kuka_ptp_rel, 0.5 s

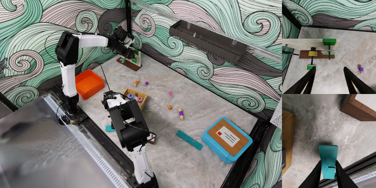R joints 69 112 73 -52 -1 113, 121 16 27, -1 -1 -100, -70 -72 2, 35. L joints 3 108 85 -28 -2 -3, 503 327 158, 64 5 -77, 9 -100 0, 71. Camera -96 -360 821, 46 44 -77, 69 -72 0

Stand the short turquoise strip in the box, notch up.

R: PTP_REL {A1 -11.34, A2 -9.18, A3 -3.25, A4 -2.65, A5 -9.22, A6 -4.23}
R: GRIP(24.9)
L: PTP_REL {A1 -0.08, A2 -1.82, A3 -1.89, A4 0.72, A5 0.11, A6 -0.34}
L: GRIP(66.7)
